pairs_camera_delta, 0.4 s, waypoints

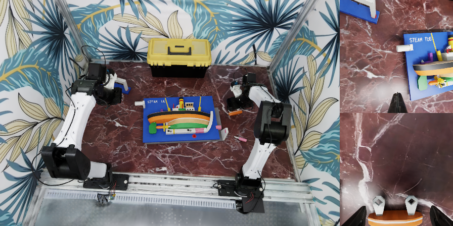R 356 -35 1109, -5 27 96, 97 -21 11, 79. L -226 -61 905, 25 8 97, 97 -6 -24, 0. Camera 979, 1 -50 -87

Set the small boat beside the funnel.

R: position x=-4 y=+8 z=+16 rotation rx=+0.1 ry=-0.7 rz=-0.2 grip=+1 | L: position x=+0 y=+0 z=+0
